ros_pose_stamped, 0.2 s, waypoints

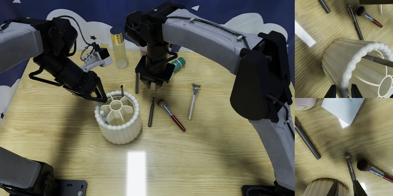R 314 33 75, -3 5 -100, -34 -94 -4, 23. L 240 183 117, -8 -53 -84, -50 -71 50, 24. Camera -73 36 616, 53 2 -85, 3 -100 -1
right_pose: {position: {x: 0.3136, y: 0.0332, z: 0.0755}, orientation: {x: -0.985, y: 0.171, z: 0.019, w: 0.025}}
right_gripper: {position: 0.0229}
left_pose: {position: {x: 0.2396, y: 0.1833, z: 0.1171}, orientation: {x: 0.923, y: -0.262, z: 0.034, w: 0.280}}
left_gripper: {position: 0.0237}

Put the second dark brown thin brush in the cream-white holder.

right_pose: {position: {x: 0.3119, y: 0.0318, z: 0.0732}, orientation: {x: -0.985, y: 0.172, z: 0.024, w: 0.021}}
right_gripper: {position: 0.0241}
left_pose: {position: {x: 0.2395, y: 0.1834, z: 0.1151}, orientation: {x: 0.924, y: -0.261, z: 0.026, w: 0.278}}
left_gripper: {position: 0.0196}
